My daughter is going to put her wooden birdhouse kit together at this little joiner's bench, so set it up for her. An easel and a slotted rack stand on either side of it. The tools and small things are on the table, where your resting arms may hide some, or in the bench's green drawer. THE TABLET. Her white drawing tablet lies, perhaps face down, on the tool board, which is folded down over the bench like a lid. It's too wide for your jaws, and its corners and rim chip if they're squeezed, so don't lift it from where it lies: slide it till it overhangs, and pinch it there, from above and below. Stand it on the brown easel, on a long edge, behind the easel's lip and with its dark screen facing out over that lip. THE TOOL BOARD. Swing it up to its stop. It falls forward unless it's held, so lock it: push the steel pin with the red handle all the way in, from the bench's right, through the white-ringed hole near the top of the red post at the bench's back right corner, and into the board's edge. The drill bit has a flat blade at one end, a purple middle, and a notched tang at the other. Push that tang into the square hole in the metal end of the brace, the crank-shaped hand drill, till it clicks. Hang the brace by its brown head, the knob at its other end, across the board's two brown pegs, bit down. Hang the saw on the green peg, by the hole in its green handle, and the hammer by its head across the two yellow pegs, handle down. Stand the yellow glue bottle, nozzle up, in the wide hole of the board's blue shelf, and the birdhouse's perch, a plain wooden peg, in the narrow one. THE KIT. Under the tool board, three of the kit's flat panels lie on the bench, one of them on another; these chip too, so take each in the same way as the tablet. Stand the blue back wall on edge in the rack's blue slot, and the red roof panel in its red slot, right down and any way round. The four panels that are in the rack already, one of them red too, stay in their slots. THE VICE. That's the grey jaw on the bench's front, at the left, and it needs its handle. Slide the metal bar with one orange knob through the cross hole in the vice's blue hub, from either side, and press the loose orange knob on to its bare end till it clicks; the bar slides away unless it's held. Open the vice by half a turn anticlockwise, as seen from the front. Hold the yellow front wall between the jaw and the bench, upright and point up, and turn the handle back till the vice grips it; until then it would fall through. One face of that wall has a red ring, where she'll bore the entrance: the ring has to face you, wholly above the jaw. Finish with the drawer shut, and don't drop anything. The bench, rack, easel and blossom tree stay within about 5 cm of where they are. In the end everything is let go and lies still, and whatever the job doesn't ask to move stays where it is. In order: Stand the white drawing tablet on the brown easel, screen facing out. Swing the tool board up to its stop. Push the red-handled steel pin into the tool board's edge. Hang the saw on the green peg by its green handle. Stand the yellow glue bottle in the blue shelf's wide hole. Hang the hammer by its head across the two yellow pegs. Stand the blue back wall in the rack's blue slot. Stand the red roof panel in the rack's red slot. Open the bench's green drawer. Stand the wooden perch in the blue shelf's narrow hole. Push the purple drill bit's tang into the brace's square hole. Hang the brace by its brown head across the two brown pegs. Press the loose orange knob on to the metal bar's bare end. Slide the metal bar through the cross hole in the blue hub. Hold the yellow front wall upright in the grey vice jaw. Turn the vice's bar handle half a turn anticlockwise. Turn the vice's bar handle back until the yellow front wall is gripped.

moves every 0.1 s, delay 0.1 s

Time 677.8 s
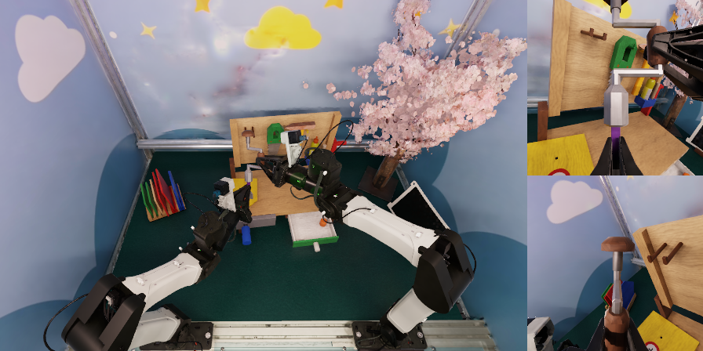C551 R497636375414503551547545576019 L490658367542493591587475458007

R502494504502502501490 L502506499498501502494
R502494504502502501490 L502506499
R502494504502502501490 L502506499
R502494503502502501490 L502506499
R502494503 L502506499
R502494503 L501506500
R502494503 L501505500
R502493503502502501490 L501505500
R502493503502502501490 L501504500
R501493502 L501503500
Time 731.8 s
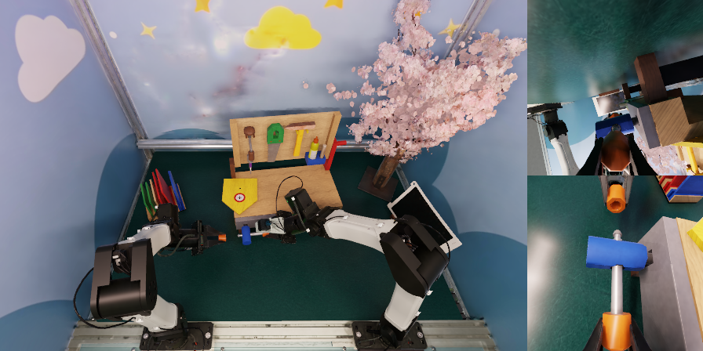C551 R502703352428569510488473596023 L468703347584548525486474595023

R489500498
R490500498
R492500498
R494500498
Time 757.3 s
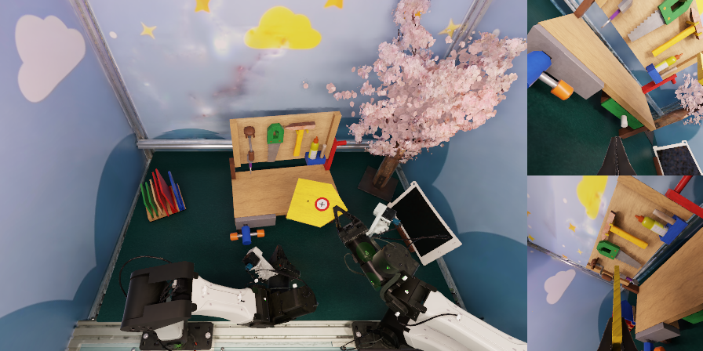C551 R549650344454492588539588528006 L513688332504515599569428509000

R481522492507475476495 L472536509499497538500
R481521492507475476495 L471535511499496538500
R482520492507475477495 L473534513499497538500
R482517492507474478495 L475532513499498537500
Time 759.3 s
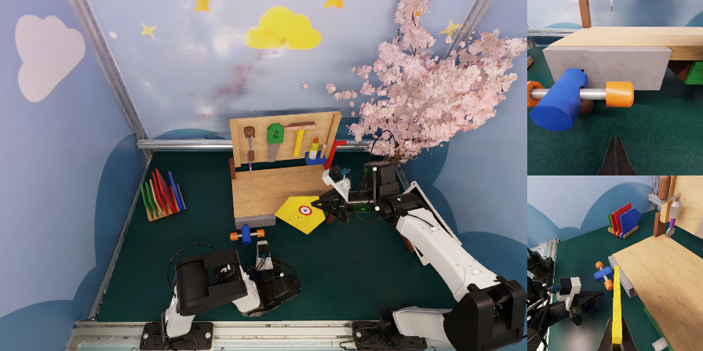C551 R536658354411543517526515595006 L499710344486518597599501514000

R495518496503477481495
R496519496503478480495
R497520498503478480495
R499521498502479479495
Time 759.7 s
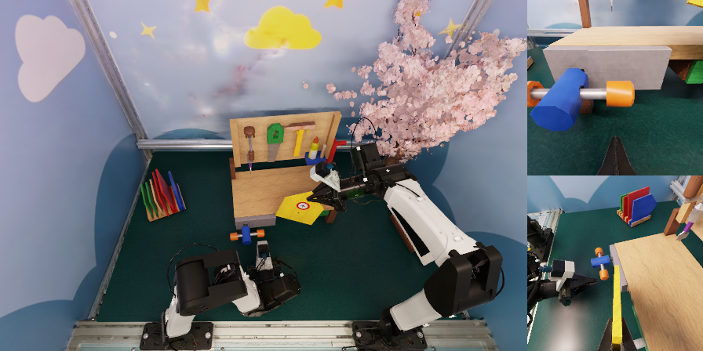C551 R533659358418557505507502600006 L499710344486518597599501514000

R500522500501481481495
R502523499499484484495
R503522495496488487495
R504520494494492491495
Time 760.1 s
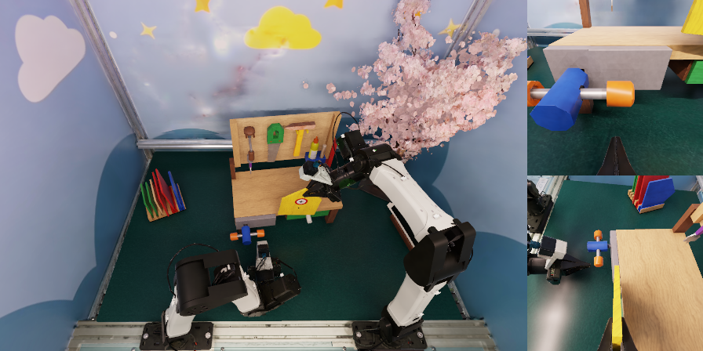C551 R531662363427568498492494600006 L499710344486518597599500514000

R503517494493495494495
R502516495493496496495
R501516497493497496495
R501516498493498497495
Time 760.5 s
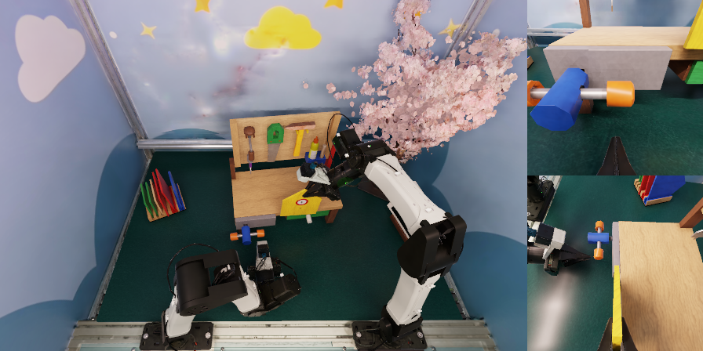C551 R531664364429571496489494599006 L499710344486518597599500514000

R501515499493498497495
R501513497493498497495
R500511495494498498495
R501510493493498498495
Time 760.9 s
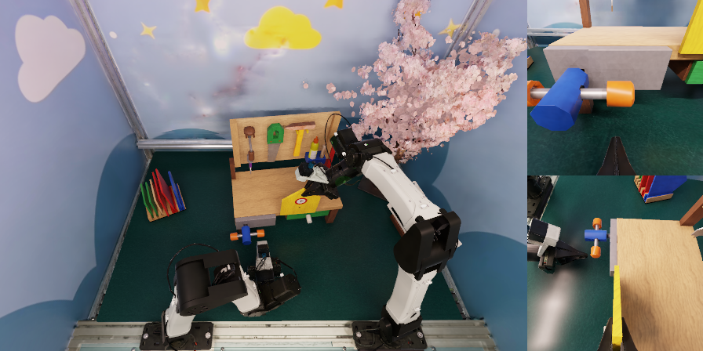C551 R531665366430571496488494599006 L499710344486518597599500514000

R502510492493499498495
R502510492493499498495
R501510492493499498495
R501509493494499498495
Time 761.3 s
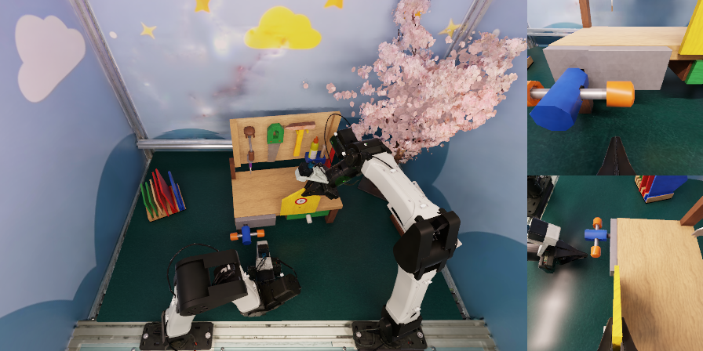C551 R531666366430572495487495599006 L499710344486518597599500514000

R501508495495499499495
R501504496497499499495
R500501497
hold
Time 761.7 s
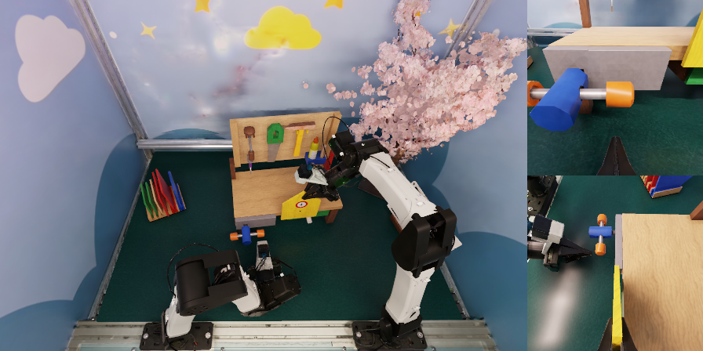C551 R532668364432572491486499599006 L499710344486518597599500514000

hold
hold
hold
L498500510
L497500521
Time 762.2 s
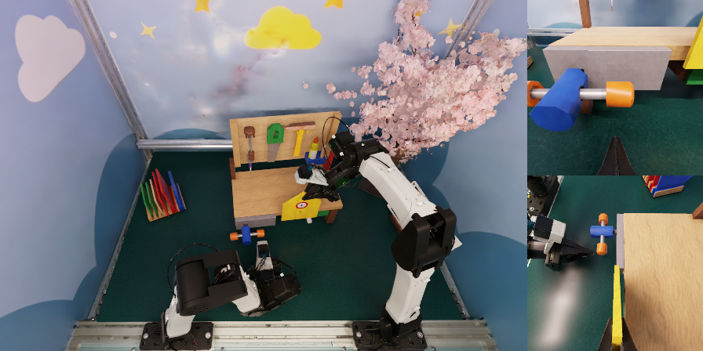C551 R532668364432572491486500599006 L499710345486517597599500514000

L496500528
L499501528
L503500519500505500500
L506500513500506500500
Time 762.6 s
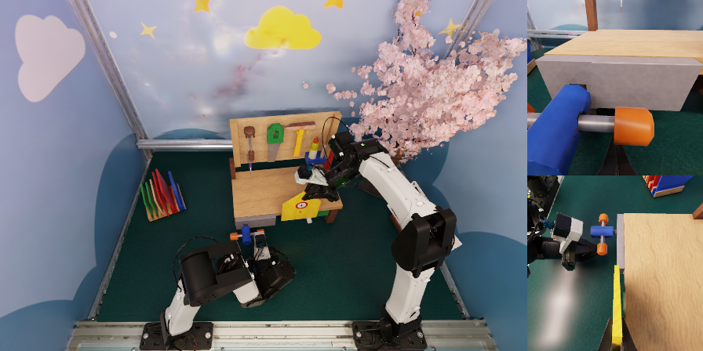C551 R532668364432572491486500599006 L496710354481516597598500519000

L507500506500506500500
L506500502499505500500
L505499500499505500500
L504497500499504499500
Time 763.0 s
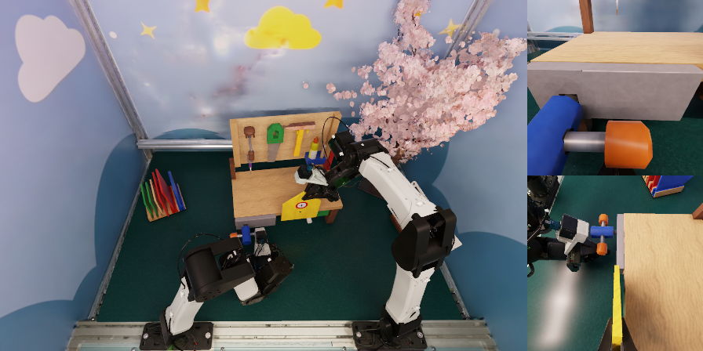C551 R532668364432572491486500599006 L497710355483516597598501517000

L505492500499504499500
L506487500499504499500
L508481500499504499500
L510477500499504498500
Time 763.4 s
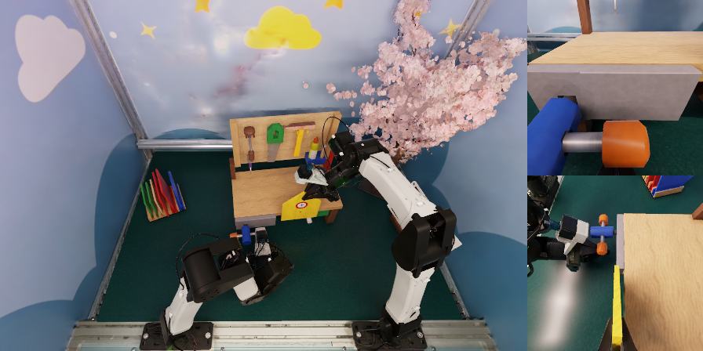C551 R532668364432572491486499599006 L497708355483516597599502517000

L509476500500503498500
L509475499500503498500
L507474499500503497500
L505470500502502495500
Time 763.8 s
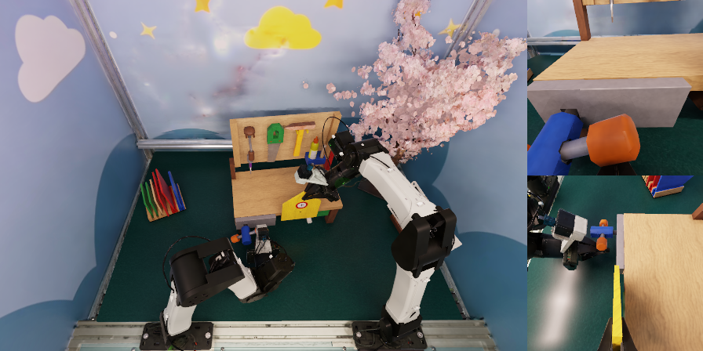C551 R532668364432572491486499599006 L497705355484518597599506516000

L503467500503501493500
L502467500503500493500
L499467500503500492500
L496466500504499492500
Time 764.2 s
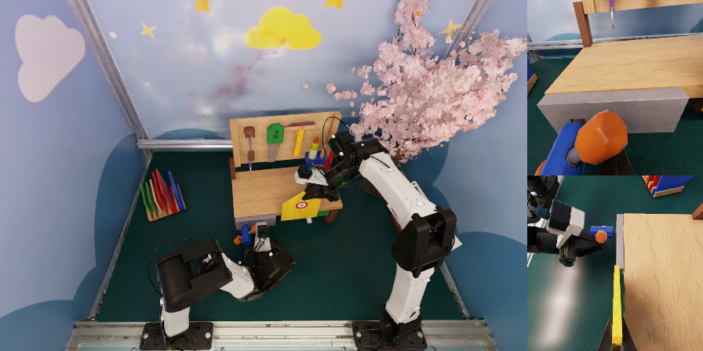C551 R532668364432572491486499599006 L496701354483520597598509515000

L493467501505498491500
L489467501505497490500
L483473500504496493500
L477481500503495496500
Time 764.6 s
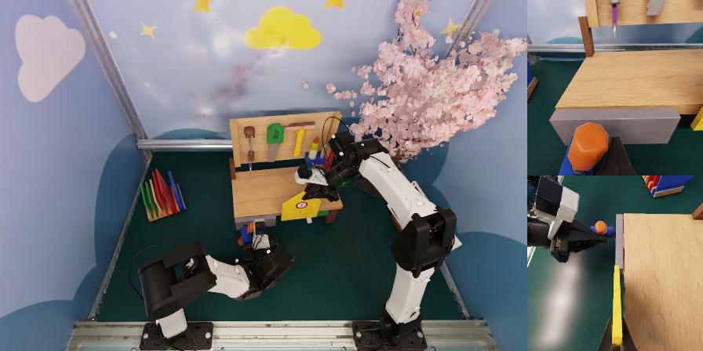C551 R532668364432572491486499599006 L496694354485519597599502515000

L474487499502495498500
L472492498501495500500
L471495497501495500500
L471497497501494501500
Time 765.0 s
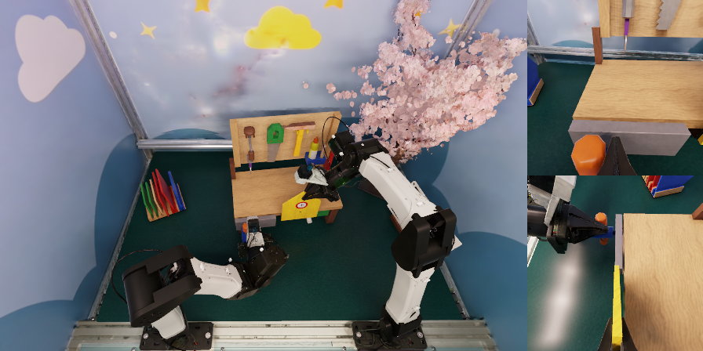C551 R532668364432572491486499599006 L490691354483518597598499517000

L471500497501494501500
L469502497501494501500
L467506497500494502500
L467509497500494503500
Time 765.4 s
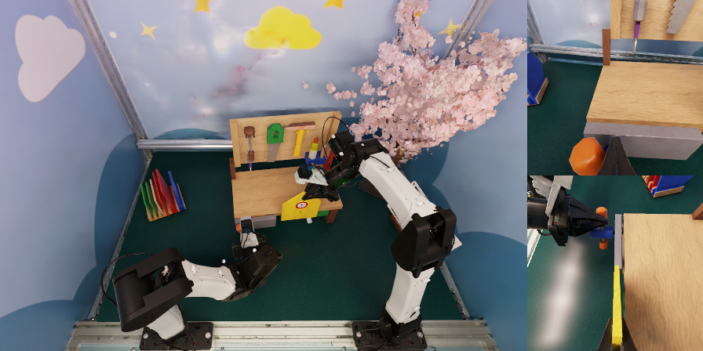C551 R532668364432572491486499599006 L486691353482517597598497519000

L470512497500494504500
L472513497499495504500
L474516497499496504500
L475518497499496504500
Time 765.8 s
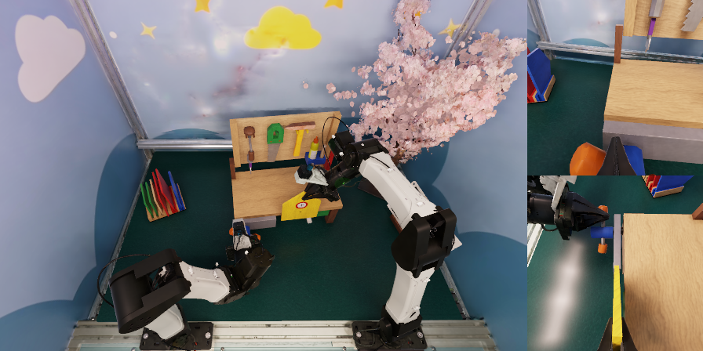C551 R532668364432572491486499599006 L481693353481517597598495521000

L477520498499496505500
L480520498499496505500
L483517498499497505500
L484520498497498507500
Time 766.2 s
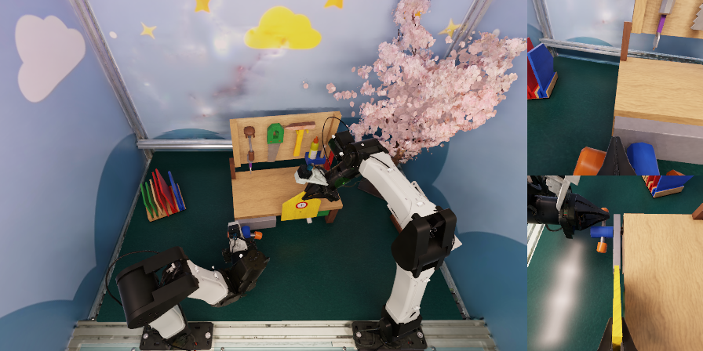C551 R532668364432572491486499599006 L479695353478514597597491523000

L486518498495499508500
L489515498494500509500
L491509497494501509500
L491502497495500508500
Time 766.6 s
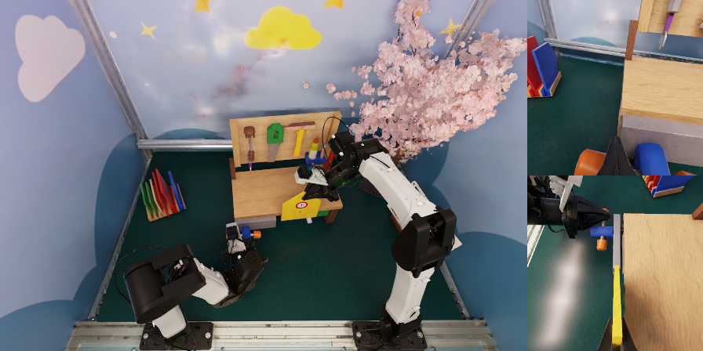C551 R532668364432572491486499599006 L477697353477515596597493524000

L492498494496500507500
L494496491497500505500
L498497483498501504500
L500498476
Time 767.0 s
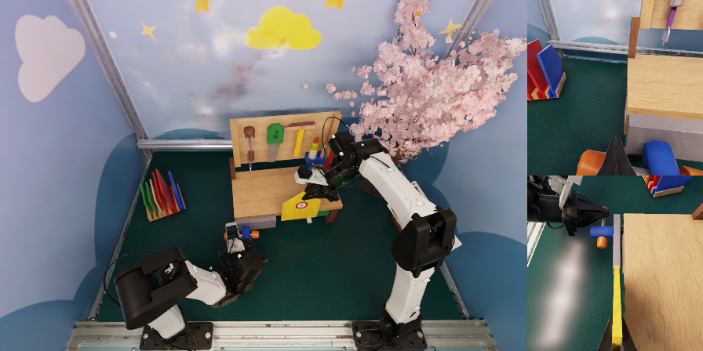C551 R532668364432572491486499599006 L476696351475516596597499525000

L501501474
L499502475
L498509483
L498513489
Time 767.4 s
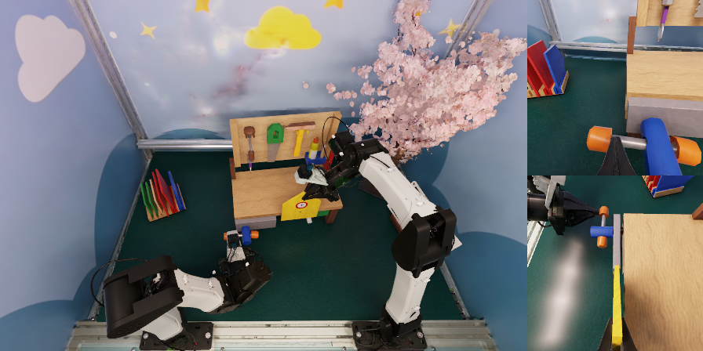C551 R532668364432572491486499599006 L477697344477517596597501523000

L498520495
L499523497
L500522497
L500512497501501496500
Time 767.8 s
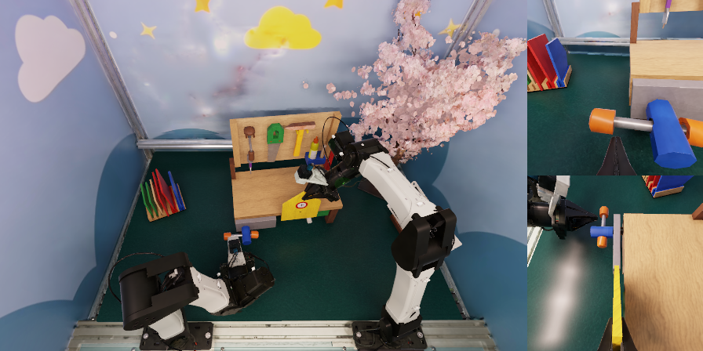C551 R532668364432572491486499599006 L476704343475517595597505525000

L501509497501501495500
L502508498501501495500
L501511497
L501511497
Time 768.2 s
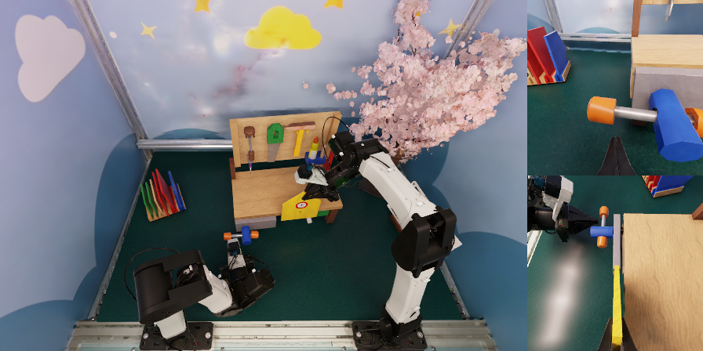C551 R532668364432572491486499599006 L476707343474517595597502526000

L501510497
L500510497
L500510497
L500506497
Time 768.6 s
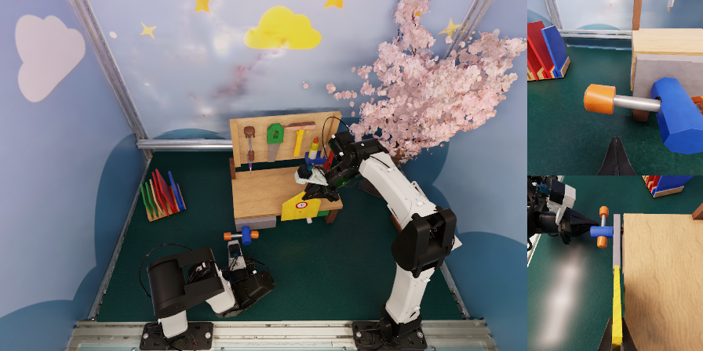C551 R532668364432572491486499599006 L476710343474517595597502526000

L501503497
L500501497
L500501497
L500501497
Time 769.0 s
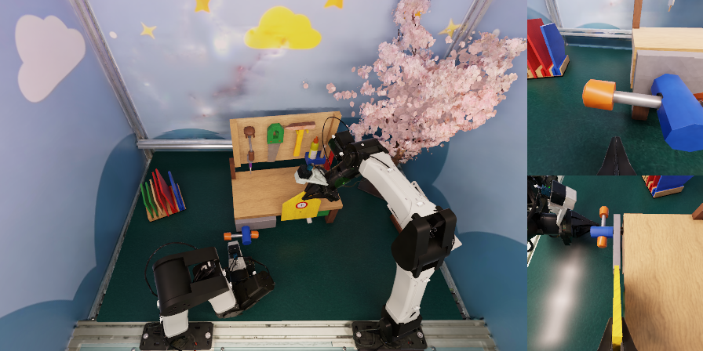C551 R532668364432572491486499599006 L476711343475517595597500526000

L499502496
L500502497
L500501498
hold
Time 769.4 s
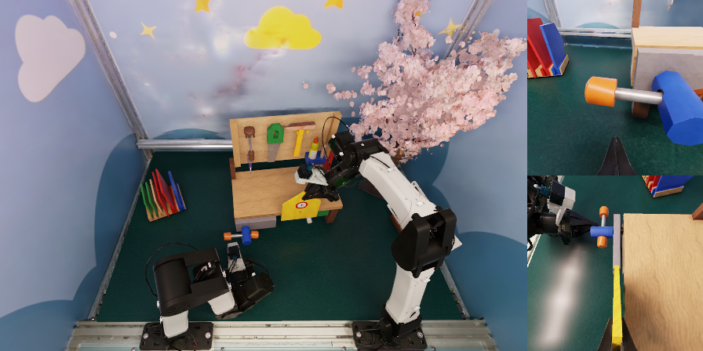C551 R532668364432572491486499599006 L476711342476517595597500525000

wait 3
R499501503500501500495
R499501506
R498501507
R498503508500502500495
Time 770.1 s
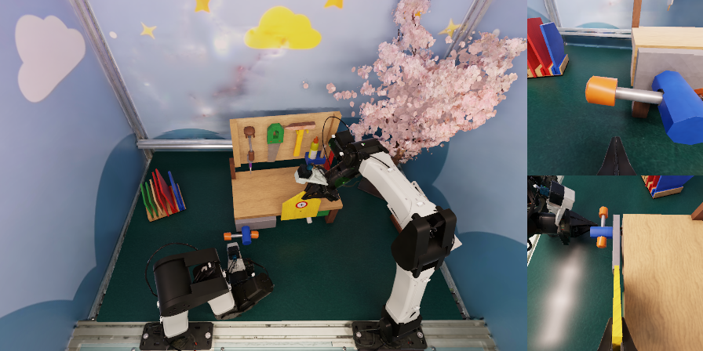C551 R531667365431572492486498599006 L476711342476517595597500525000

R498505508
R498505506
R499505505
R497504504
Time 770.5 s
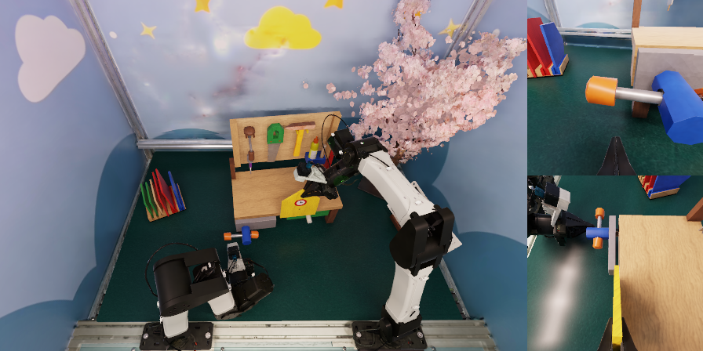C551 R531668366431572492487499599006 L476711342476517595597500525000

R494503503
R492503502
R491504502
R492504502
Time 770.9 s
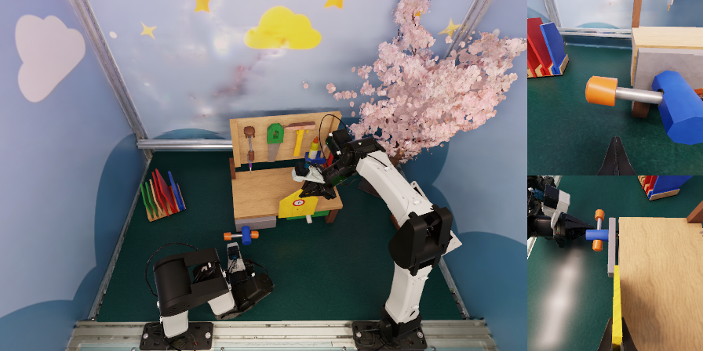C551 R529667366431572492487499599006 L476711342476517595597500525000

R492504503
R492505503
R493505504
R491505503
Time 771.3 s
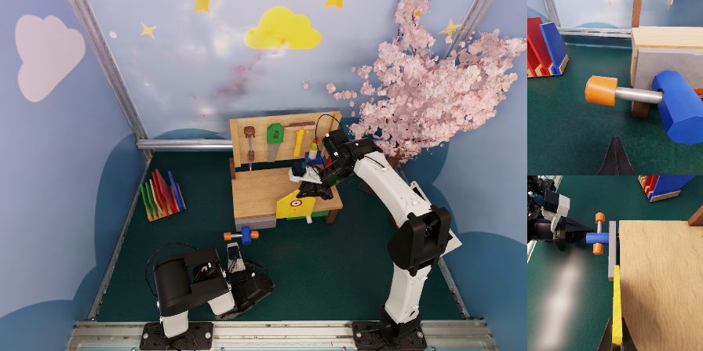C551 R527668366431572492488499599006 L476711342476517595597500524000

R488504503
R487504503
R485503502
R483503502
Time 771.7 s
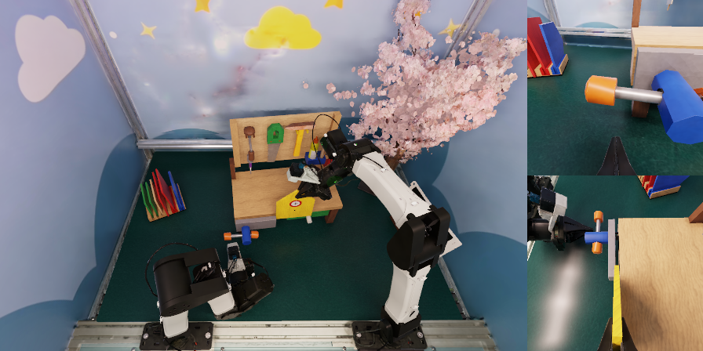C551 R526668366433574493489500599006 L476711342476517595597500524000

R482502502
R480502501501499504495
R500500500500500500495
R500500500
